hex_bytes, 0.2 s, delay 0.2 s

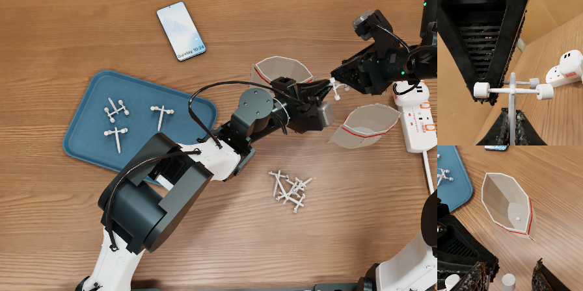R 237 706 391, -62 73 30, 68 30 67, 29. L 206 734 372, 86 4 51, 36 66 -66, 4. Camera 900, 0 95 32, 100 0 0

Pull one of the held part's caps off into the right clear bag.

87781D81B8157DB824FFF7F2812803800800800FFF
